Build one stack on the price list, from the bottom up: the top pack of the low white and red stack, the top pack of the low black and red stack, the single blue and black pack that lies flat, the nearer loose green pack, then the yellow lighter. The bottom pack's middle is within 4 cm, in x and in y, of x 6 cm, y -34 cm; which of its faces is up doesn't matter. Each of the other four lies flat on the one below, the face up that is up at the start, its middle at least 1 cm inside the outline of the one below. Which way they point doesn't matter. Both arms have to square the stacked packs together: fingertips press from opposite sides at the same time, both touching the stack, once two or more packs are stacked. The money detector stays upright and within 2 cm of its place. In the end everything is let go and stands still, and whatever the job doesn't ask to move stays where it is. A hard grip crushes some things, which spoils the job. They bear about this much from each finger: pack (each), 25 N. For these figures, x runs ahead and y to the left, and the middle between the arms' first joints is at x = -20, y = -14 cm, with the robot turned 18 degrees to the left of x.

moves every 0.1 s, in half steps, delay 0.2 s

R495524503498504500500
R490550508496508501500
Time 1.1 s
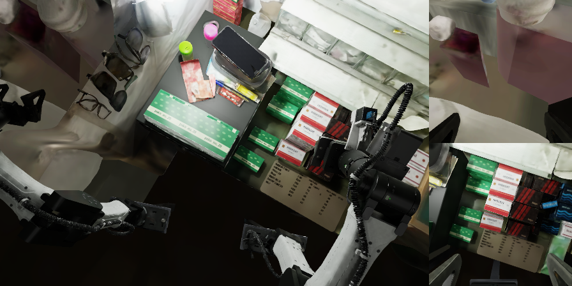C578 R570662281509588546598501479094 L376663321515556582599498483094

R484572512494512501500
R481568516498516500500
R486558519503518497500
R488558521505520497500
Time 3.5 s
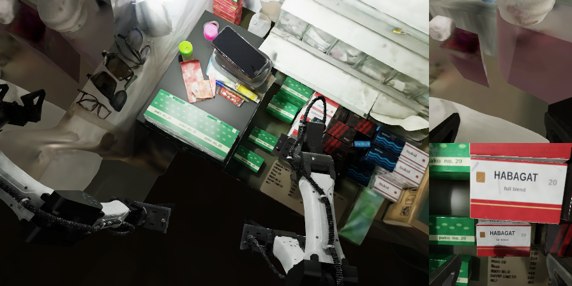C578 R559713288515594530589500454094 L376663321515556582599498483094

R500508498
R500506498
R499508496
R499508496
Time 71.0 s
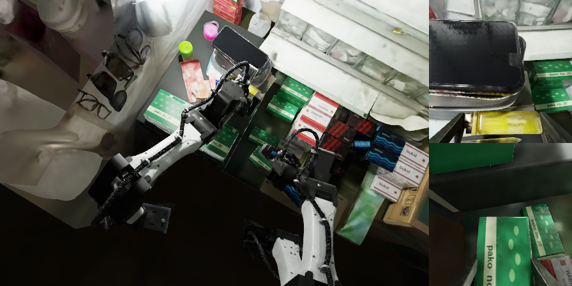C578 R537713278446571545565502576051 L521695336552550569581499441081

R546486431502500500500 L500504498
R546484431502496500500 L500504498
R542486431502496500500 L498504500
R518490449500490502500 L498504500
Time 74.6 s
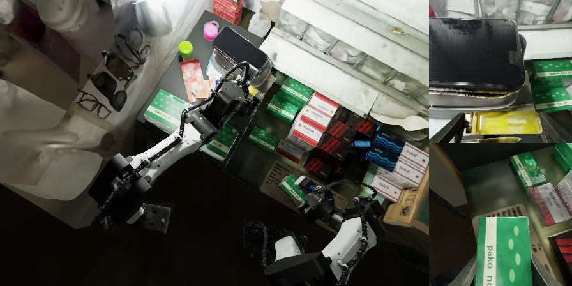C578 R559715257451571551573501568051 L521695336551550569581499441081

R500500500500500500521
R500500500500500500512
hold
hold
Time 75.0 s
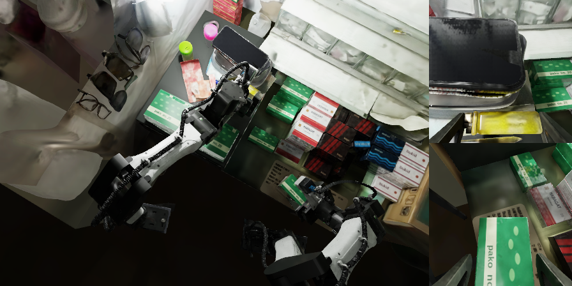C578 R559715257451571551573502568071 L521695336551551569581499441081

hold
R500478502 L504474491500506500500
R500454502 L508450480498512500500
R510444498499506496500 L519438455500516500500
R520442498498512492500 L533420436503518495500
R521450491494518493500 L546414418507520492500
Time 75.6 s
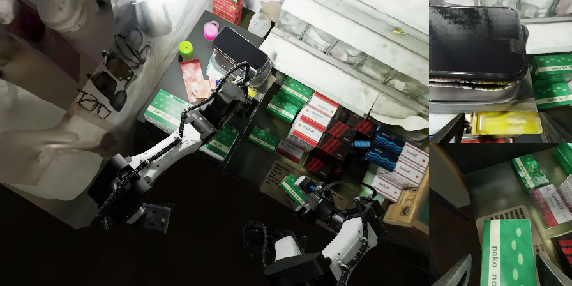C578 R558711257450570551573503568071 L520696334550555567580500440081

R517466492493516497500 L536432441507516492500
R537470482493518495500 L530452442505512493500
R557470471490520494500 L528470439503510495500
R576466463490522492500 L529476424501510496500
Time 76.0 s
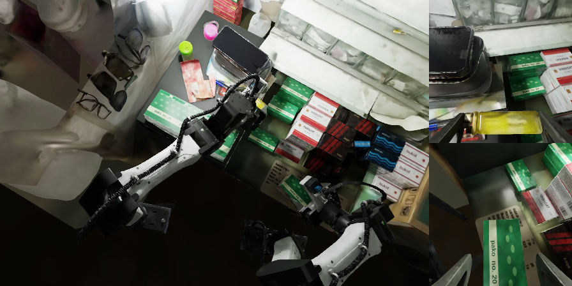C578 R560706256455572553578503562071 L526688322558553563574499433081

R555476472492512491500 L523482436501508496500
R550480469492508493500 L519486438501506496500
R556482463492508491500 L517488437502504498500
R575478457492514491500 L521488426502504498500
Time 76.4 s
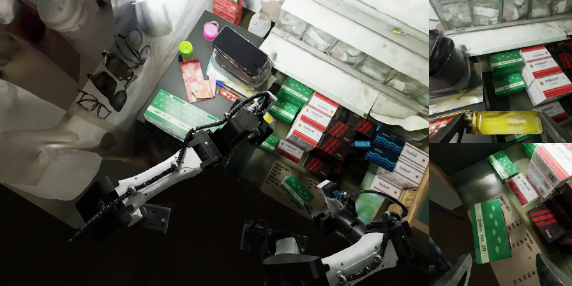C578 R570703251463575555585504552071 L532687311562552558569499428081

R556482467492508491500 L520482440
R554482468492508491500 L516482443501504496500
R557482463490512492500 L516486441501502496500
R574480455490518490500 L519488426500504498500
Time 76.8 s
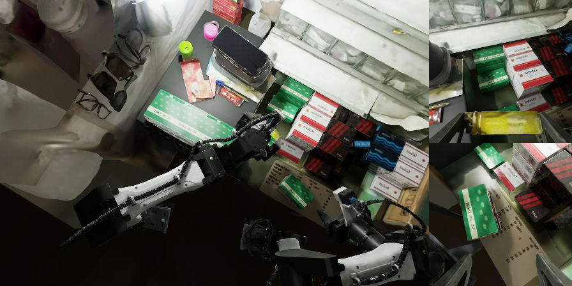C578 R579700246469577555589504544071 L536687300565552555565499424081

R558484465490512492500 L516488439
R556484465490512492500 L514488442499504496500
R561484462488514492500 L516488441501502496500
R576480455488520492500 L519486428501504496500
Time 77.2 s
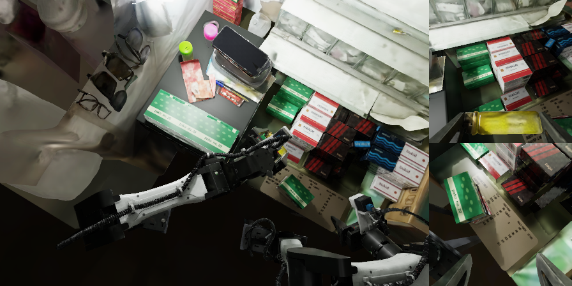C578 R589698240477581555594503535071 L540687288568552552562498421081

R560486465490516494500 L518488441
R534492478493510497500 L514488444499504496500
R514496489494504499500 L516488443499502496500
R511494494496504499500 L522488430502504498500
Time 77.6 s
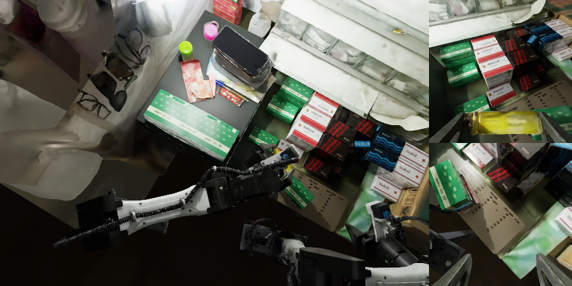C578 R596696236483583553596501529071 L544687277570552548558498418081

R513494493 L520486442
R513494493 L523498448501504496500
R513494493 L526508449499504496500
R511496496 L531516444499506496500
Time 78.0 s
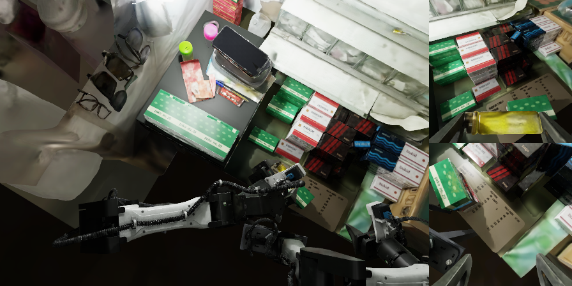C578 R596696235483583553596502529071 L546687266573552545553498415081

R505498497 L532518450499506496500
L526528470501504496500
L522532487501502494500
L518538490501502494500
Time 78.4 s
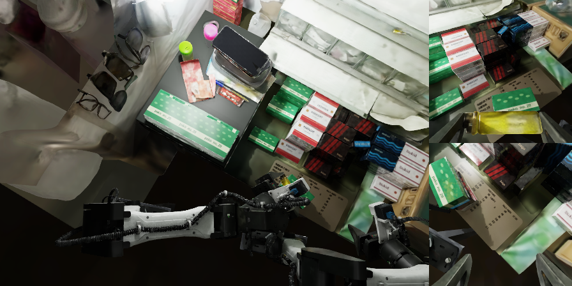C578 R598696235484584552596502527071 L549690258574553541549498413081

L518538488
L520530488501504494500
L520522488501504494500
L518518490501504494500
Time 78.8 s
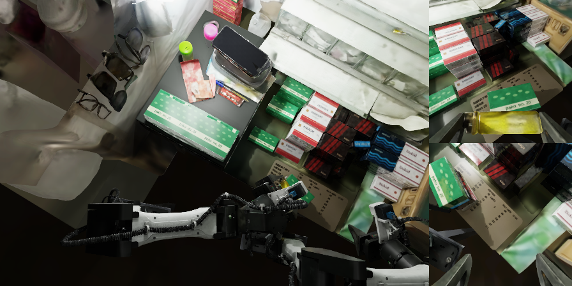C578 R598695235484584552596502527071 L549696257575553540548498412081

L518520488501504494500
L518522488501506496500
L518524488499506496500
L516518488499506496500
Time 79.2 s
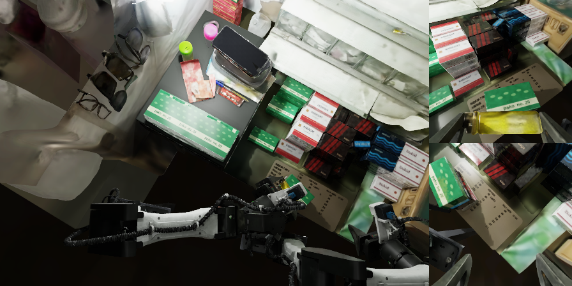C578 R598695235484584552596502527071 L549698256575552540548498412081

L516512488499506496500
L514508489499506496500
L514508491
L514510491
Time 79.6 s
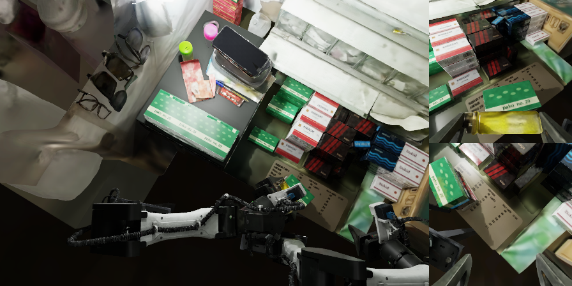C578 R598695235484584552596502527071 L550699256576552540548497412081

L514510491
L510510492
L507504492
L503500495
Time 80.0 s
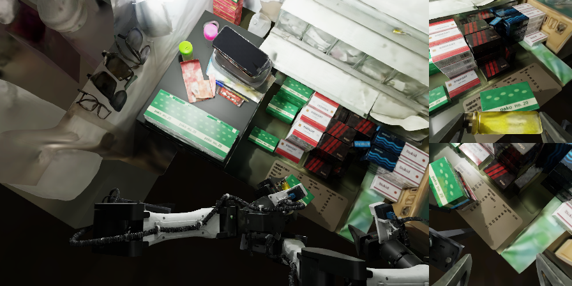C578 R598695235484584552596502527071 L551700255577551538546496411081

hold
hold
hold
hold
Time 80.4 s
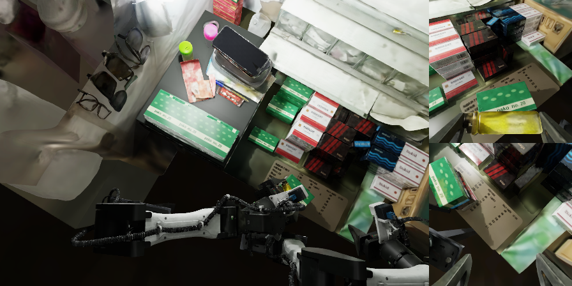C578 R598695235484584552596502527071 L552700255578551537545496411081

L517512504501500504500
L532522507502500508500
L534518507501502506500
L541500508500502502500
L539484508
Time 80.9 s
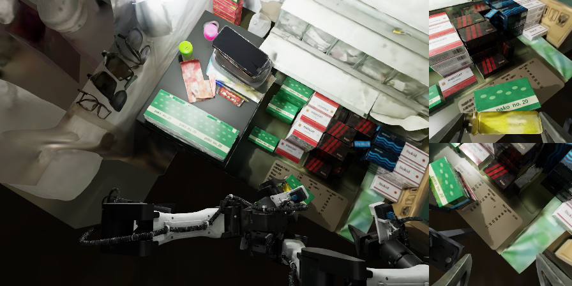C578 R598695235484584552596502527071 L554707255575555537545499410081

L541484510500500498500
L533490511
L525488513
L517490515500498500500
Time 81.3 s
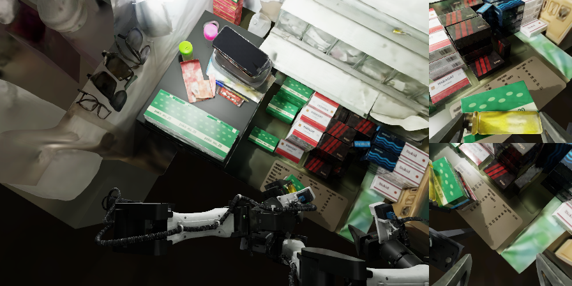C578 R598695235484584552596502527071 L558708254575556535543499410081

L513490514
L514494515500498502500
L512496516
L512496516
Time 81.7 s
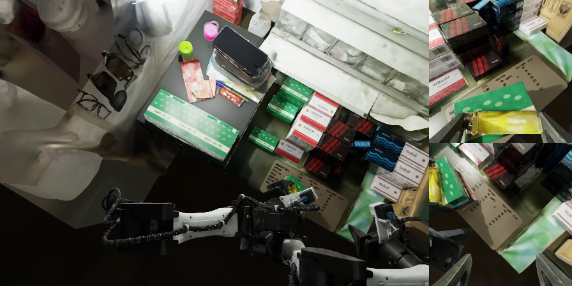C578 R598695235484584552596502527071 L559710254575557535542500409081

L509492514
L510490516
L510488516
L510488516
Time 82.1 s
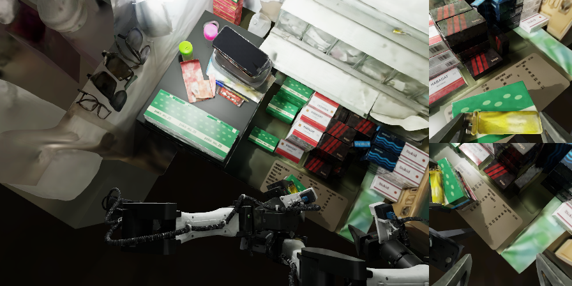C578 R598695235484584552596502527071 L559711254574557535542501409081

L509486514
L510486516
L509488514
L506490509
L502496502
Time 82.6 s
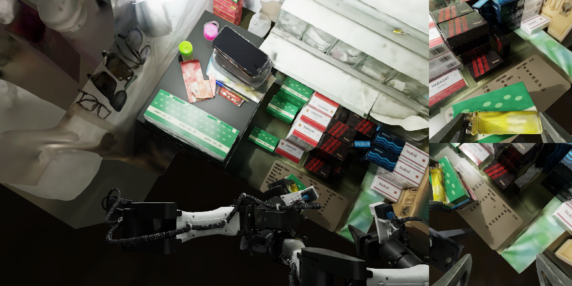C578 R598695235484584552596502527071 L560710256574556536543500410081

hold
L498502498
L498502498
hold
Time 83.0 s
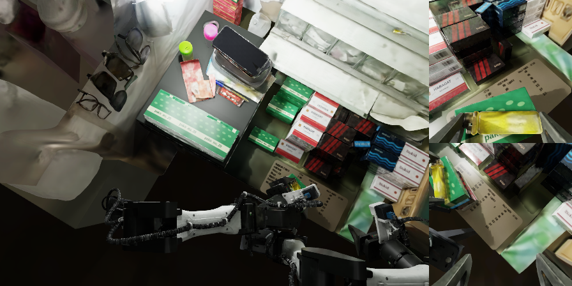C578 R598695235484584552596502527071 L561710256574556536543500410081

hold
hold
hold
L500498498500500502514
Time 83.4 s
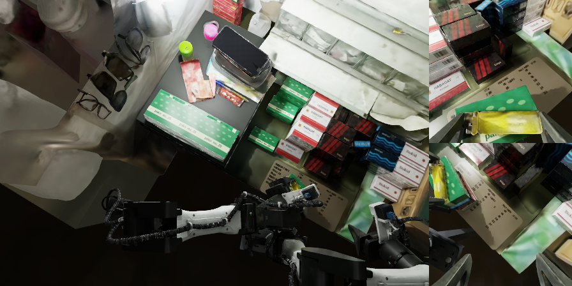C578 R598695235484584552596502527071 L560710256574557536543500410081

L500498498500500502513
L500498498500500500508
hold
hold
